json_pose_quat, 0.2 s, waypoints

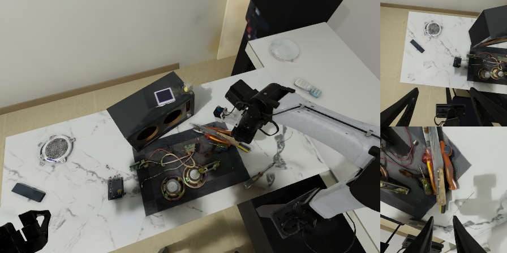R 318 -224 100, 3 1 -100, 56 -83 1, 37. L 278 359 308, 46 1 -89, 0 -100 -1, 95. Camera 171 40 720, 37 -17 -91, -41 -91 0
{"right": {"position": [0.318, -0.224, 0.100], "rotation": [0.001, -0.956, -0.293, -0.017], "gripper": 0.037}, "left": {"position": [0.278, 0.359, 0.308], "rotation": [0.006, -0.972, 0.000, -0.236], "gripper": 0.095}}

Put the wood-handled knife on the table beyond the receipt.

{"right": {"position": [0.317, -0.220, 0.092], "rotation": [0.002, -0.950, -0.313, 0.004], "gripper": 0.036}}
